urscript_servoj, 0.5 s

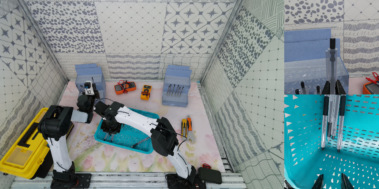R joints 60 124 115 -67 -6 66, 230 113 119, 1 24 -97, -12 -96 -24, 25. L joints -7 117 52 72 -7 5, 538 260 178, 99 0 10, 1 -100 -5, 9. Camera -115 -67 888, 63 0 -78, 0 -100 1
servoj([1.0413, 2.1703, 2.0020, -1.1769, -0.1047, 1.1568]) # right
rq_move(185) # right
servoj([-0.1283, 2.0457, 0.9152, 1.2588, -0.1231, 0.0813]) # left
rq_move(230) # left

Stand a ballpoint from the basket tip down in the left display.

servoj([1.0010, 2.4304, 2.1770, -1.2946, -0.2230, 1.0244]) # right
rq_move(187) # right
servoj([-0.1061, 2.1432, 1.0603, 1.1746, -0.1091, 0.0915]) # left
rq_move(255) # left
